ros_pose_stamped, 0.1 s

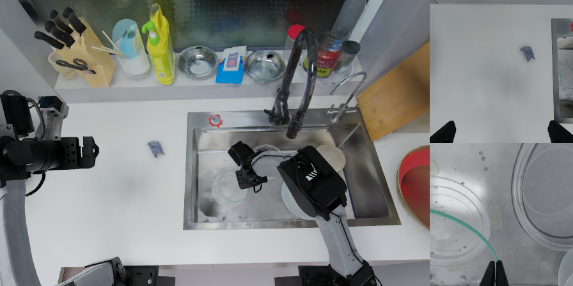R 343 -94 -115, 14 -6 -99, 21 -97 9, 4. L 268 357 312, 49 0 -87, 2 -100 1, 95. Camera 0 21 861, 46 2 -89, 0 -100 -2
right_pose: {position: {x: 0.3431, y: -0.0936, z: -0.1148}, orientation: {x: 0.991, y: 0.110, z: 0.067, w: 0.036}}
right_gripper: {position: 0.0036}
left_pose: {position: {x: 0.2678, y: 0.3565, z: 0.3117}, orientation: {x: 0.968, y: 0.013, z: 0.251, w: 0.002}}
left_gripper: {position: 0.0946}

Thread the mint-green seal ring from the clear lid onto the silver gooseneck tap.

right_pose: {position: {x: 0.3574, y: -0.1206, z: -0.0508}, orientation: {x: 0.974, y: 0.063, z: 0.213, w: 0.044}}
right_gripper: {position: 0.0000}
